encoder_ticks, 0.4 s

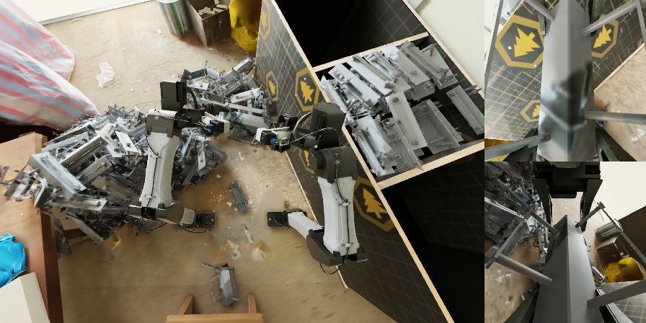R joints 8 77 98 -58 -41 -73, 309 -75 407, 51 74 -45, 75 -12 65, 56. L joints -7 98 111 -66 62 93, 352 37 378, 17 -91 -37, -76 12 -63, 55. Camera 68 6 887, 26 -2 -97, -1 -100 1
2141,2920,3160,1393,1579,1222,56,1970,3159,3306,1297,2758,3106,55

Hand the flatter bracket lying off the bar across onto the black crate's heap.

2139,2925,3168,1385,1573,1216,15,1970,3161,3309,1292,2759,3107,15
